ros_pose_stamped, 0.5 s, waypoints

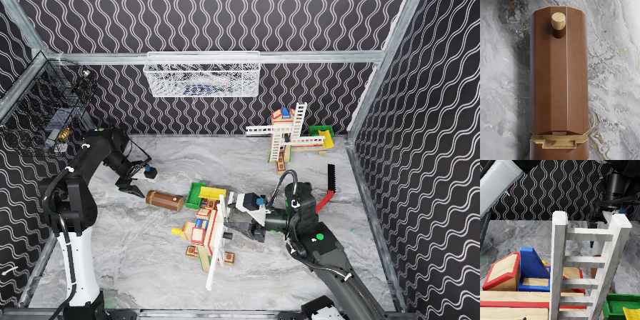R 210 -76 289, 20 96 -19, 98 -18 10, 46. L 414 243 97, -14 -44 -89, -96 27 2, 66. Camera -101 -108 914, 62 1 -79, 1 -100 -1
right_pose: {position: {x: 0.2097, y: -0.0755, z: 0.2894}, orientation: {x: -0.573, y: -0.518, z: -0.512, w: 0.376}}
right_gripper: {position: 0.0464}
left_pose: {position: {x: 0.4141, y: 0.2429, z: 0.0970}, orientation: {x: 0.591, y: -0.772, z: 0.133, w: 0.195}}
left_gripper: {position: 0.0663}

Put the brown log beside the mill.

right_pose: {position: {x: 0.2093, y: -0.0756, z: 0.2885}, orientation: {x: -0.574, y: -0.520, z: -0.509, w: 0.376}}
right_gripper: {position: 0.0474}
left_pose: {position: {x: 0.4142, y: 0.2329, z: 0.0810}, orientation: {x: 0.580, y: -0.773, z: 0.154, w: 0.205}}
